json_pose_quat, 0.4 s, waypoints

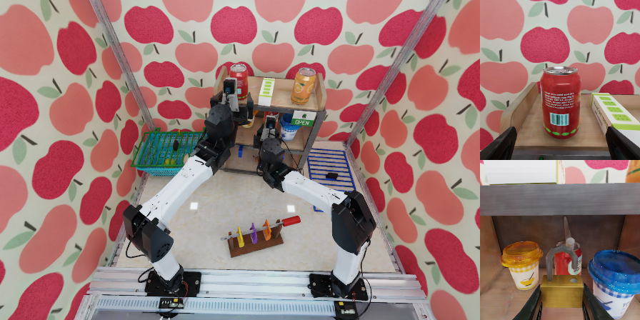R 497 -42 336, 99 -9 7, -9 -100 0, 38. L 474 84 493, 98 -12 16, -12 -99 0, 88. Camera -94 55 867, 62 1 -78, 2 -100 0
{"right": {"position": [0.497, -0.042, 0.336], "rotation": [0.034, 0.681, -0.033, 0.731], "gripper": 0.038}, "left": {"position": [0.474, 0.084, 0.493], "rotation": [0.045, 0.648, -0.040, 0.759], "gripper": 0.088}}

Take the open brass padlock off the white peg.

{"right": {"position": [0.474, -0.049, 0.352], "rotation": [0.035, 0.676, -0.039, 0.735], "gripper": 0.000}}
